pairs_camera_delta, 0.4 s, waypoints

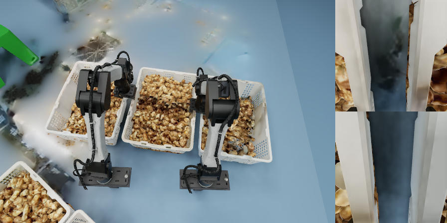R 162 6 1059, -2 44 90, 99 15 -5, 58. L -214 -77 1066, 3 41 91, 99 13 -9, 61. Camera 1075, 2 -49 -87

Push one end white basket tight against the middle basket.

R: position x=-6 y=-9 z=+1 rotation rx=+1.2 ry=+0.5 rz=-0.1 grip=-24 | L: position x=+8 y=+16 z=+14 rotation rx=-1.9 ry=+0.4 rz=-0.1 grip=-24
